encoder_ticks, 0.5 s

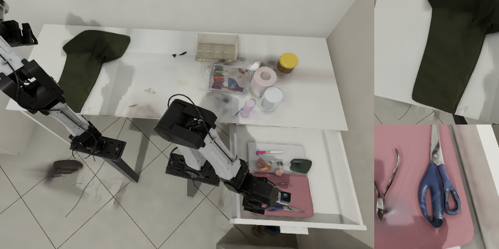R joints -106 70 18 -2 -9 -12, -48 -466 25, 0 -60 -80, -100 2 -1, 75. L joints 59 88 109 -90 15 32, 195 439 319, 40 18 -90, 41 -91 0, 95. Camera -199 -221 877, 40 10 -91, 24 -97 0
840,2849,2250,2026,1941,1909,75,2719,3050,3291,1029,2217,2407,95

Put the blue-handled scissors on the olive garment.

867,3052,2279,2197,1959,1928,76,2719,3050,3291,1029,2217,2407,95
